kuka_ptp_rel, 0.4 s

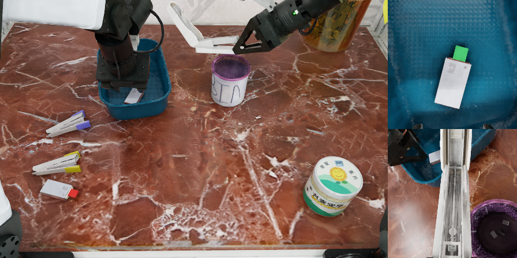R joints 16 107 89 -48 -38 -30, 386 -87 181, 14 69 -71, 83 -47 -29, 29. L joints -25 109 77 -40 -8 -21, 388 150 67, 32 -1 -95, -4 -100 -1, 47. Camera -164 24 571, 65 -2 -76, -1 -100 2

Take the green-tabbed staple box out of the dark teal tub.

R: PTP_REL {A1 0.42, A2 0.00, A3 0.29, A4 -0.75, A5 1.51, A6 -1.37}
R: GRIP(0.0)
L: PTP_REL {A1 0.02, A2 -0.12, A3 -0.54, A4 0.32, A5 0.10, A6 0.32}
L: GRIP(47.2)
